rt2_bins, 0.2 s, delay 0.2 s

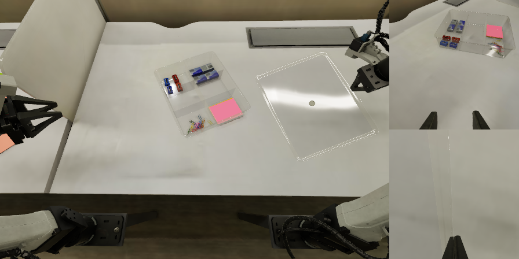R 393 -476 127, 20 -2 -98, 34 -94 9, 1. L 277 357 190, 55 -72 -42, -79 -61 2, 34. Camera 64 -2 552, 41 2 -91, 1 -100 -2

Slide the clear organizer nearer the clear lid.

0 125 118 112 133 141 119 255 128 128 128 128 128 128 161
